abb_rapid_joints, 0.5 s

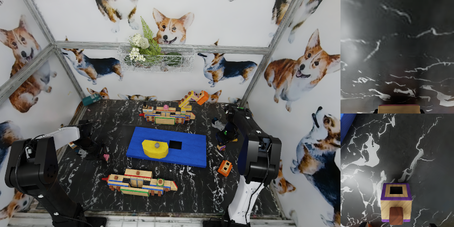R joints -8 116 93 -67 -1 -36, 385 -351 73, 0 0 -100, 49 -87 0, 52. L joints 9 106 64 -51 18 -80, 306 298 19, 0 -32 -95, 100 0 0, 31. Camera -49 -51 803, 65 0 -76, 2 -100 2
T_ROB_R: MoveAbsJ [-8.0,115.6,93.0,-67.0,-0.7,-35.5], vmax, fine, tool0;
T_ROB_R: g_MoveTo 52.3;
T_ROB_L: MoveAbsJ [9.4,106.3,63.9,-50.6,18.2,-79.6], vmax, fine, tool0;
T_ROB_L: g_MoveTo 31.0;

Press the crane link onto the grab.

T_ROB_R: MoveAbsJ [-7.9,116.8,87.9,-60.9,-0.6,-35.2], vmax, fine, tool0;
T_ROB_R: g_MoveTo 51.4;
T_ROB_L: MoveAbsJ [9.3,106.7,64.9,-49.0,17.4,-79.2], vmax, fine, tool0;
T_ROB_L: g_MoveTo 53.4;
